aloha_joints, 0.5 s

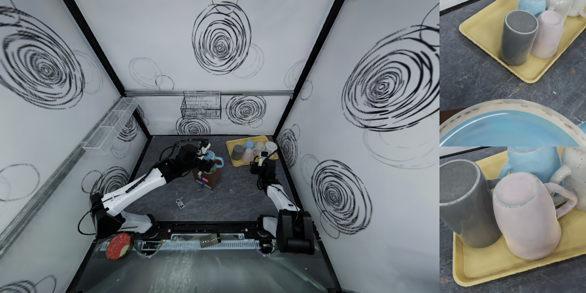R joints -5 67 29 7 -13 11, 356 -295 147, 86 16 -49, 2 -96 -28, 46. L joints -47 80 75 -28 -4 -9, 299 -2 287, 62 -56 -55, -63 -77 9, 84. Camera -121 -57 892, 64 -1 -77, -1 -100 1
[-0.824, 1.402, 1.303, -0.492, -0.071, -0.153, 0.89, -0.083, 1.172, 0.513, 0.129, -0.231, 0.199, 0.49]

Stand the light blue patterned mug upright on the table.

[-0.892, 1.237, 1.080, -0.139, -0.139, -0.483, 0.76, -0.090, 1.100, 0.798, -0.449, -0.565, 0.269, 0.48]
